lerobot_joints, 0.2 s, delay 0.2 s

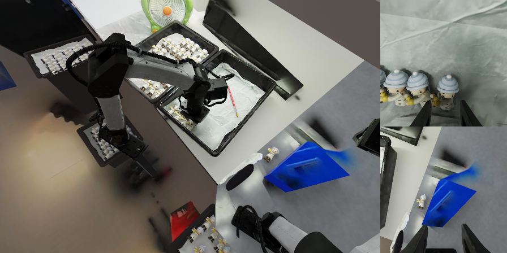R joints -13 77 99 -85 -7 -11, 272 -352 314, 46 1 -89, 0 -100 -1, 43. L joints -44 103 70 -61 2 -39, 214 97 58, -7 1 -100, -7 -100 -1, 36. Camera -84 -76 715, 37 23 -90, 53 -85 0
{"right_j1.pos": -13.2, "right_j2.pos": 77.0, "right_j3.pos": 99.5, "right_j4.pos": -85.4, "right_j5.pos": -6.8, "right_j6.pos": -11.3, "right_grip.pos": 45, "left_j1.pos": -43.9, "left_j2.pos": 102.8, "left_j3.pos": 69.9, "left_j4.pos": -60.5, "left_j5.pos": 2.2, "left_j6.pos": -39.5, "left_grip.pos": 39}

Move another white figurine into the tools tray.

{"right_j1.pos": -13.2, "right_j2.pos": 77.0, "right_j3.pos": 99.5, "right_j4.pos": -85.4, "right_j5.pos": -6.8, "right_j6.pos": -11.3, "right_grip.pos": 45, "left_j1.pos": -43.9, "left_j2.pos": 102.4, "left_j3.pos": 68.5, "left_j4.pos": -56.9, "left_j5.pos": 0.2, "left_j6.pos": -37.9, "left_grip.pos": 39}
